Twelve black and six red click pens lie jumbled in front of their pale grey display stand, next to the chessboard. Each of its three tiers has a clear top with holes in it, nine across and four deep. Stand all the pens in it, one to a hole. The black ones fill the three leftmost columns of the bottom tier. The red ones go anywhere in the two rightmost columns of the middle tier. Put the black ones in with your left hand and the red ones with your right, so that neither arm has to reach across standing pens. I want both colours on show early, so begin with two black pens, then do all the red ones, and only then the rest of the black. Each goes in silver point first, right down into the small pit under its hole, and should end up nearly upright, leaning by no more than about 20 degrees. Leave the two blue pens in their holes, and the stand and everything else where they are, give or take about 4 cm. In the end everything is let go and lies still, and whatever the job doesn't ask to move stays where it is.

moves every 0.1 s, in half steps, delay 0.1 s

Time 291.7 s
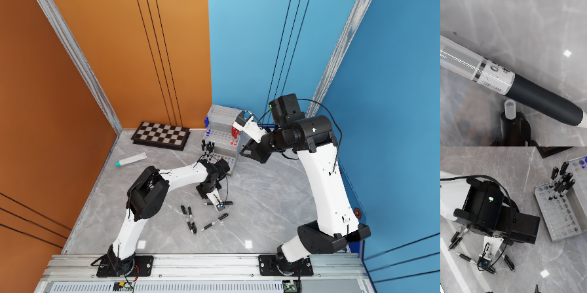C550 R519620349444574536556502583027 L487716356497600508414502449017

L491506492495500503493
L489500492495500503493
L489492492495500503493
L494470497496492497490
L502446502499486494490
L520418524503464470490
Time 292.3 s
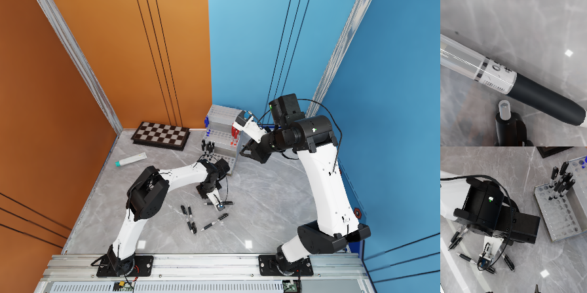C550 R519620349444574536556502583027 L486716356497600508414502448015

L543390546509442449490
L565360572513422423490
L578338589518410406490
L579320593514408393490
L573312592508410386490
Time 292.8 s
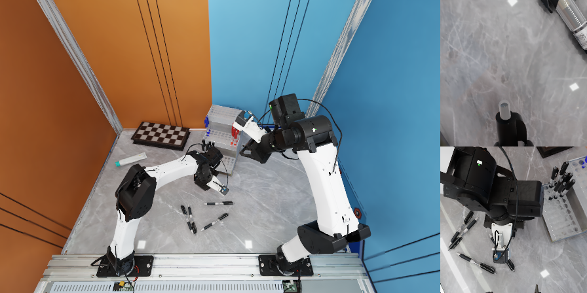C550 R519620349444574536556502583027 L490703365521597514444524421015

L564294586502420381490
L557274583499428376490
L544248575498442370490
L535226569501452364490
L512220559501468362490
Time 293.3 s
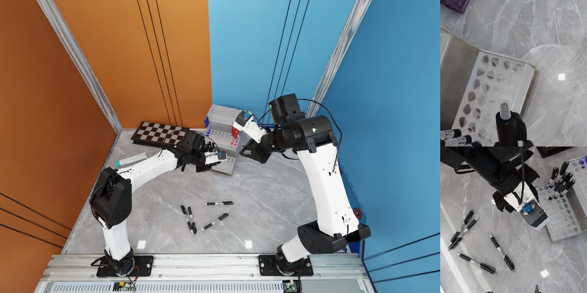C550 R519620349444574536556502583027 L495676380562570535511536407015

L491216551503480363490
L462226532510496372490
L441232512516506383490
L426270491532512406490
L421302478547512427490
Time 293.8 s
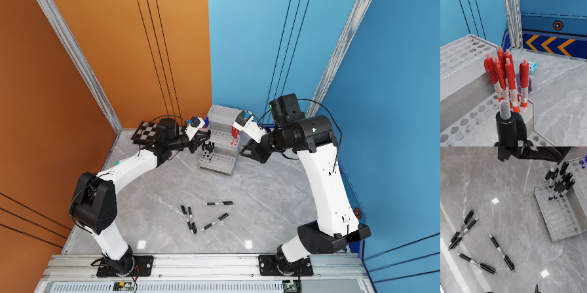C550 R519620349444574536556502583027 L486644393586519548547509412015

L436384469549510452490
L451452467548508468490
L467528468530504481490
L474578475514500488490
L489594494501498494490
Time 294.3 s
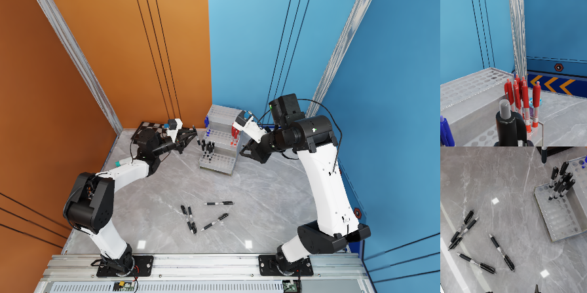C550 R519620349444574536556502583027 L474645392588495548548508413015

L500588510496496497490
L522538526505498495490
L537508533511502494490
L542480530515502493490
L540458527520504491490
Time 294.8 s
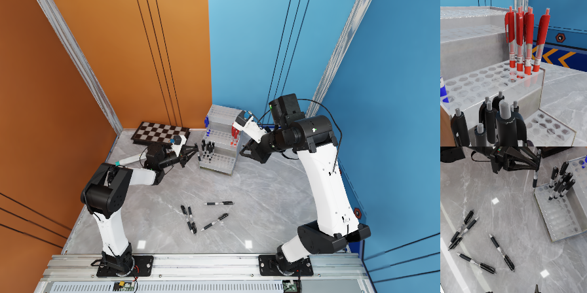C550 R519620349444574536556502583027 L474671394587504548548498413015

L528442517522502492490
L518440513520500491490
L513442508517500493490
L513444508517500493490
L513444508517500493490
L513444508517500493490
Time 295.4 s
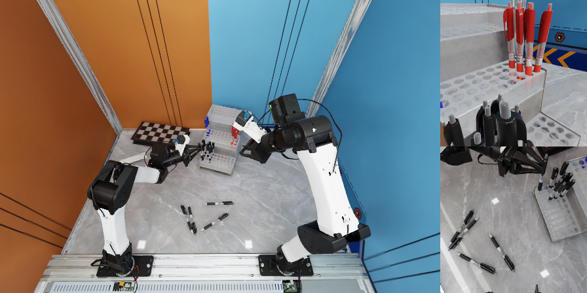C550 R519620349444574536556502583027 L477671396588503547547499412015

L511450506515500493490
L506466501511498496490
L502480500507498497490
L500488500
L498492500
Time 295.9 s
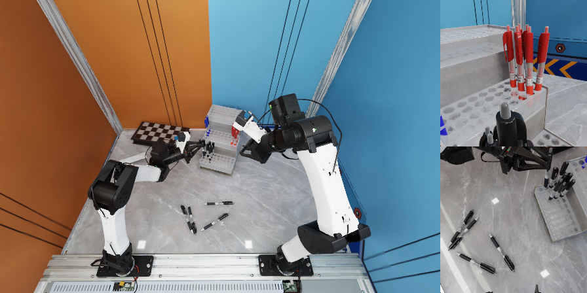C550 R519620349444574536556502583027 L478666397588497547547503412015

L500494500
L500494498
L500496498
L500496498
L500496498
L500496498
L500496498
L500496498
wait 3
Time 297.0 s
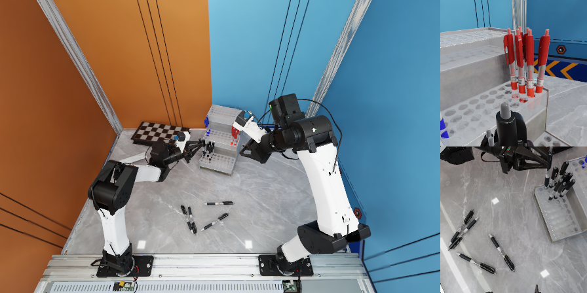C550 R519620349444574536556502583027 L478665397588496548548504412015

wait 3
L500508502
L501512504
L503524509
L505534515498500502490
L505546517
L506558521
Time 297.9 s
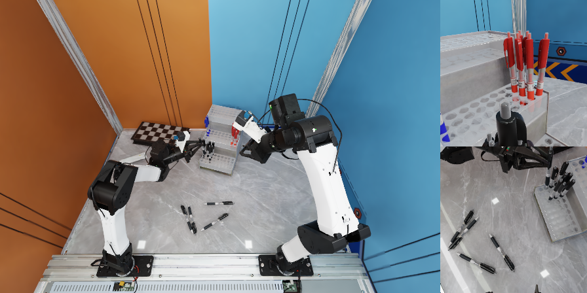C550 R519620349444574536556502583027 L478665397588495548548505412015

L505562517494500501490
L506556513
L504542511
L505534509
L503530509
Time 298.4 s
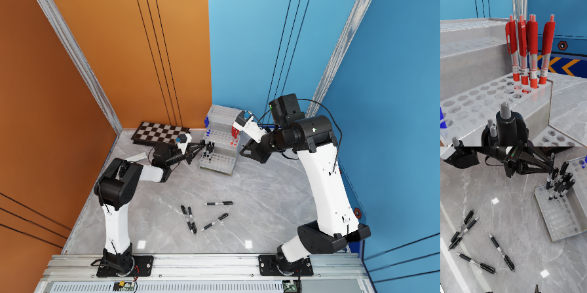C550 R519620349444574536556502583027 L479670399588496548548504412015

L503530509
L503532509
L501532508
L501532508
L501532508
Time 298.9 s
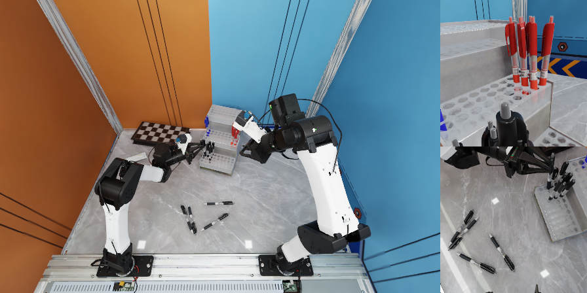C550 R519620349444574536556502583027 L479670399588496547548505412015

L501528506
L499518504
hold
hold
hold
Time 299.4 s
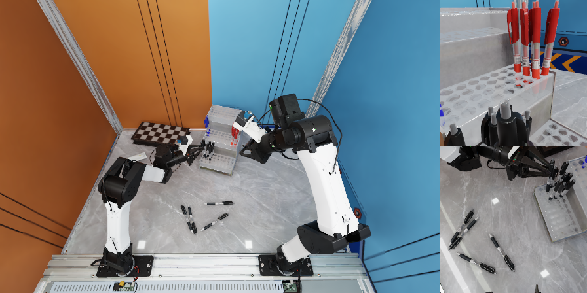C550 R519620349444574536556502583027 L479674400588497548548502412015

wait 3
L500504500502500502490
L502506498504500503490
L505514497508500503490
L505522495509500506490
L507528497507500507490
L510528500503500509490
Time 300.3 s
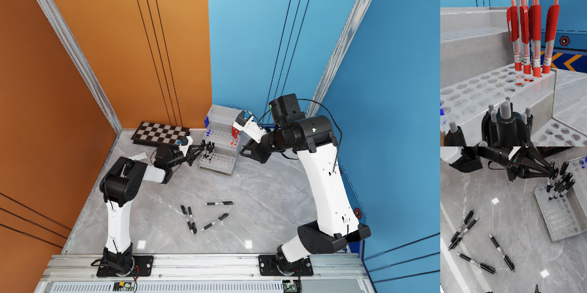C550 R519620349444574536556502583027 L480676400588497548548504412015

L511528504496500511490
L513528508491500515490
L512532512487500516490
L510536510483500517490
L509538508485500516490
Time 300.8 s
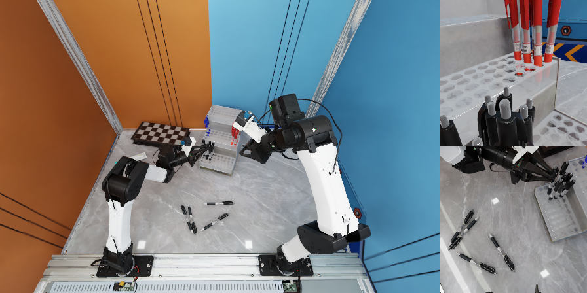C550 R519620349444574536556502583027 L482680401588503547547505412015

L505538505488500512490
L504530501492500509490
L502528500495500507490
L500524498497500506490
L502518498
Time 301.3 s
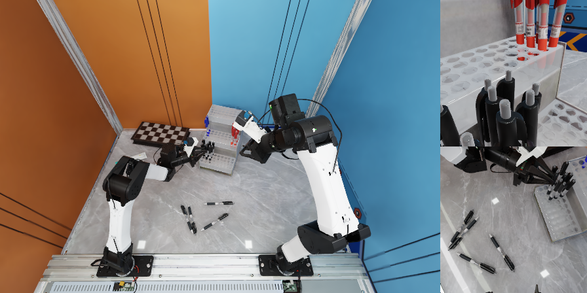C550 R519620349444574536556502583027 L482684402588509547547503412015

L503512496
L503510496
L503510496
L503510496
L503508496
L500508498
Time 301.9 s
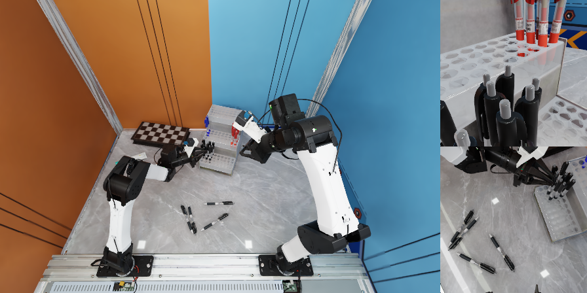C550 R519620349444574536556502583027 L483684402588510547547503412015

L500506498
L500504498
hold
hold
L500502500498500500514
L500502500498500502505
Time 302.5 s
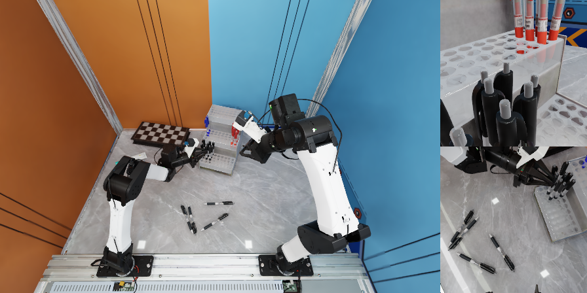C550 R519620349444574536556502583027 L483685402588510547547503412015

L500502500
hold
L500496500
L500494500
L500494500
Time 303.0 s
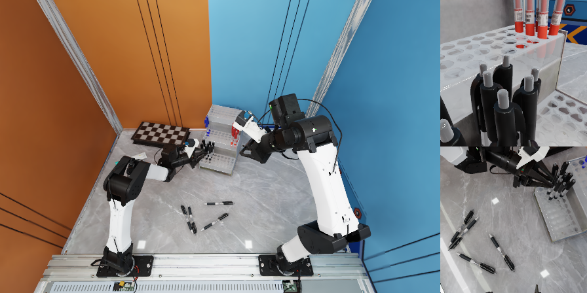C550 R519620349444574536556502583027 L483686402587512547547502412020

L494492497
L489490494
L472484483
L456478472500500500500
L474478463487500504510
L494472464477500506510
L549492452456502517506
L586526438436500528500
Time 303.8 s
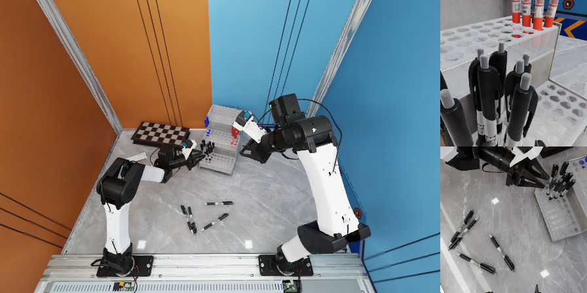C550 R519620349444574536556502583027 L480686398587519547548497412029

L609548409426500542500
L602556390422498551500
L567556370424494564500
L542554361429492573500
L519550353437494582500
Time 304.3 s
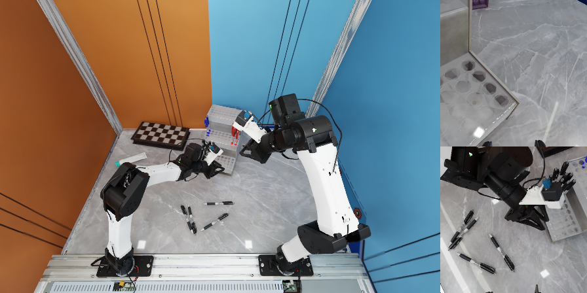C550 R519620349444574536556502583027 L504693378579556527546476415029

L504548346444496590500
L481542338453500597500
L460550333455502606500
L425548333464506614500
L402534337472508615500
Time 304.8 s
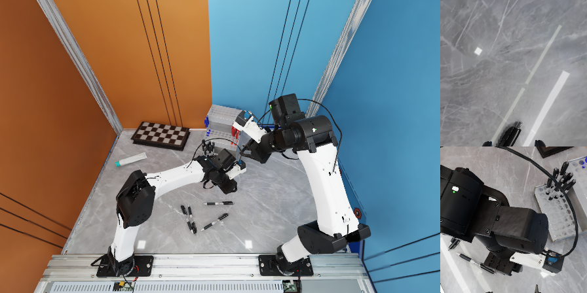C550 R519620349444574536556502583027 L515694350543590505552480417029

L394530372481508598500
L398530407488504579500
L414538449492498556500
L432538480495494538500
L452528494496492524500
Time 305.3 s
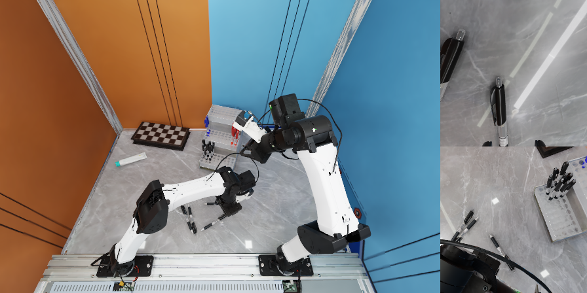C550 R519620349444574536556502583027 L508698329502600496548496413029

L462522495495494517500
L468520495495494515500
L468518495495494515500
L468518495495494515500
L470518495496494513500
L472516495496494511500
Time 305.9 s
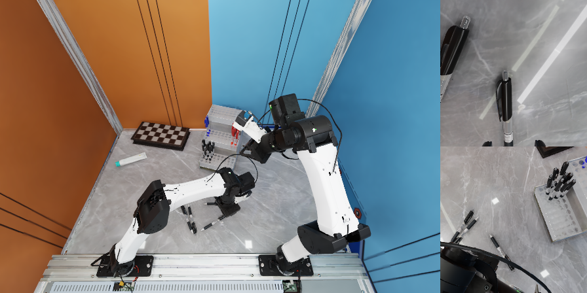C550 R519620349444574536556502583027 L505700329497600497549498413029

L480508497497496508500
L490502500
L497498504
hold
hold
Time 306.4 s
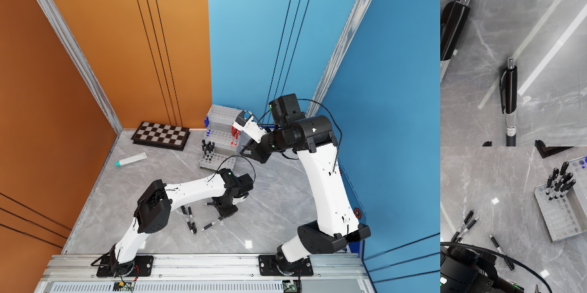C550 R519620349444574536556502583027 L502702328493600495551499414029

hold
L504498501
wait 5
L502506502
L501514504
L499536506
L497556508500498500500
L497568506
L501568506
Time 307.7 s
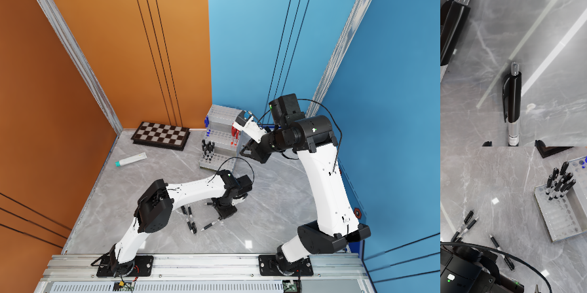C550 R519620349444574536556502583027 L501706328492600494552499415029

L505556505
L507542505
L507530505
L506522503
L502516502
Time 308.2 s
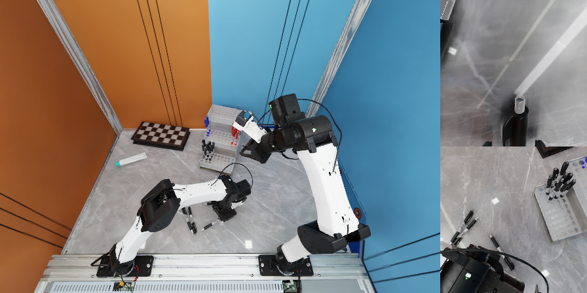C550 R519620349444574536556502583027 L502714329492600494552499415029

L500512500
L498512500
L496510499
L496510499
L496508497
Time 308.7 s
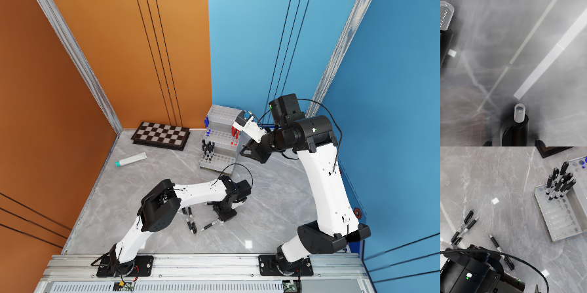C550 R519620349444574536556502583027 L502715329493600495552499415029

L498506500
L498504500
L498504500
L498504500
L498504500
L496504497
L496504497
L496504497
L496504497
L496504497
L496504497500500502478
L496504497500500502478
L499504496498500502489
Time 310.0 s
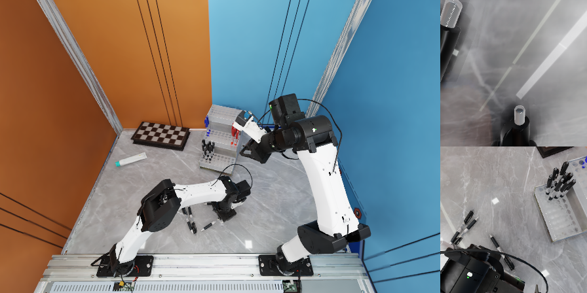C550 R519620349444574536556502583027 L501716330492600496552501415017

L499504492498502502492
L499504492498502502492
L501504494498502500492
L501504494
L501504494
L499496492
L497490491
L506460499497498491490
L517432507499494482490
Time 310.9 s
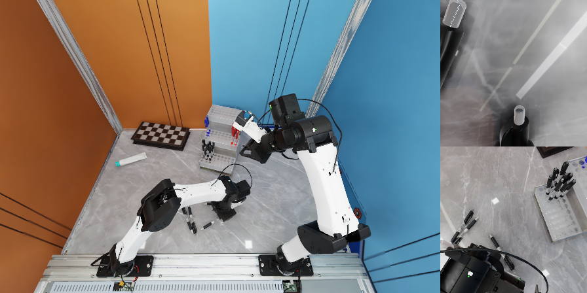C550 R519620349444574536556502583027 L501716330492600496552501415015

L533384532504486452490
L549338557511476425490
L554290584524472397490
L562266600533472382490
L565272617544484376490
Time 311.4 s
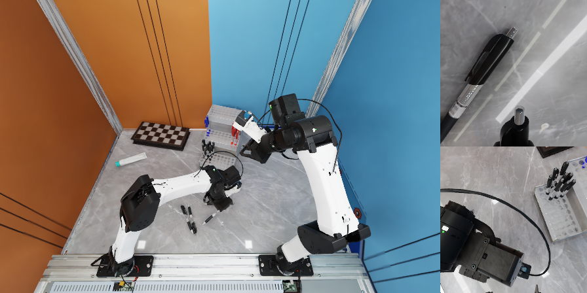C550 R519620349444574536556502583027 L502700338521598500561487422015

L569282630554492377490
L558300646567500384490
L544304656580504388490
L512290644595508395490
L485266631609510399490
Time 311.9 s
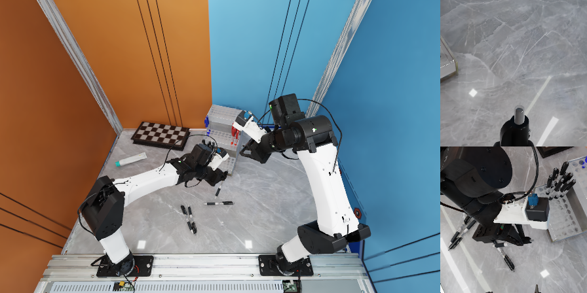C550 R519620349444574536556502583027 L504678363571565527557470424015

L453248593621514409490
L433236561630514419490
L413278523616516437490
L401322499602518453490
L386390511574510472490
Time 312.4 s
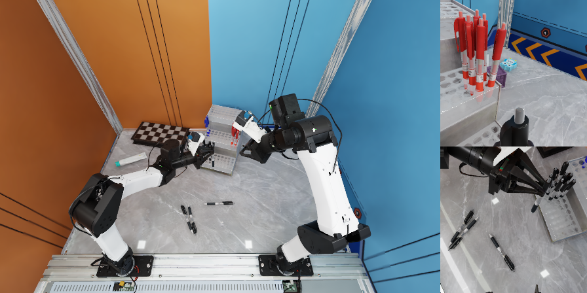C550 R519620349444574536556502583027 L489660383587513548549488414015

L379442528553500485490
L404478548536492492490
L435512560523488498490
L489516553516496499490
L527500545516504499490
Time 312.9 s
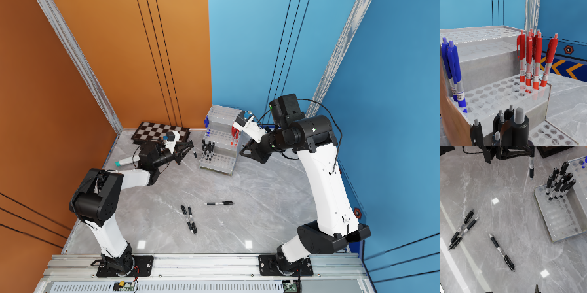C550 R519620349444574536556502583027 L468664393584501555555496416015

L539468535523506498490
L538448527527506497490
L531440511527506497490
L521440508525504496490
L515440507523502496490
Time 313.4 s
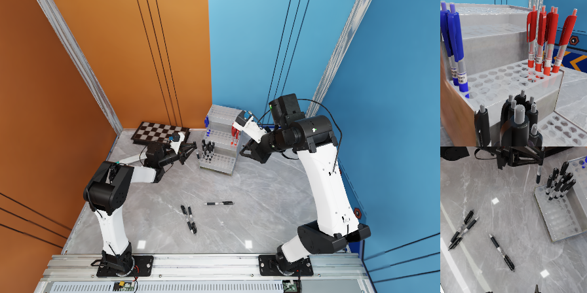C550 R519620349444574536556502583027 L471671399584503554554495416015

L513438506523502496490
L513438506523502496490
L513438506523502496490
L511446504521502496490
L506464501514502498490
L502480498508502499490
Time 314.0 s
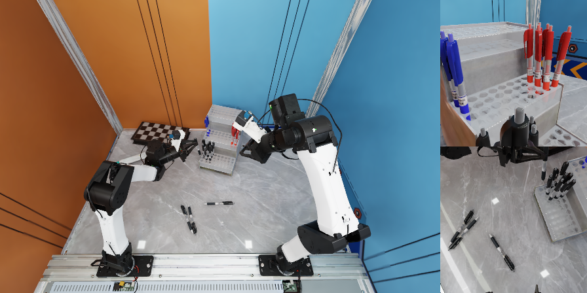C550 R519620349444574536556502583027 L472665400585498553553500415015

L500488498
L500492498
L500494498
L500494498
L500494498
L500494498
L500494498
L500494500
L500494500
L500496500
L498498498
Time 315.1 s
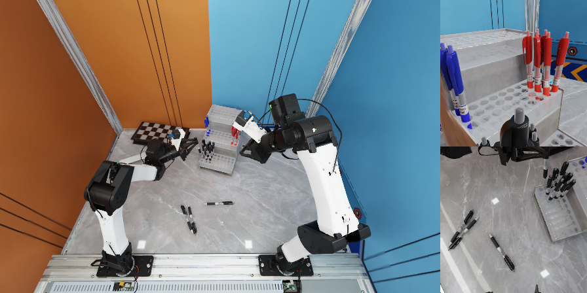C550 R519620349444574536556502583027 L473664400585496552553503415015

hold
hold
hold
L500506500
L500506500
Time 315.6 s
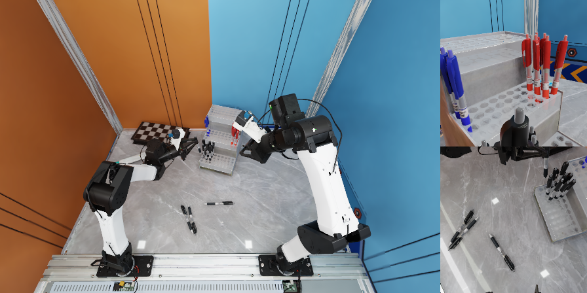C550 R519620349444574536556502583027 L473663400585496552552503415015

L502510500
L502516502
L505528505
L509540506
L513550508
L513562508
L510562510
L507554509
L503544507
